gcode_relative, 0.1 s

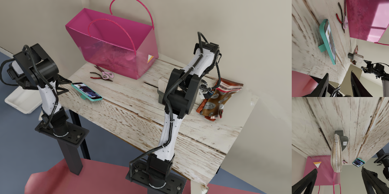R 377 -155 170, 2 46 -89, -99 11 4, 84. L 164 313 116, 71 -48 -51, 47 -21 85, 41. Camera -449 -423 1064, 58 31 -75, 48 -88 1

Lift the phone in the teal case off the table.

T1 G91 G1 X0.1 Y-0.4 Z-0.1 A0.0 B0.3 C-0.1 S84.3
T2 G91 G1 X3.8 Y-0.2 Z-6.0 A-0.4 B0.5 C0.9 S30.2
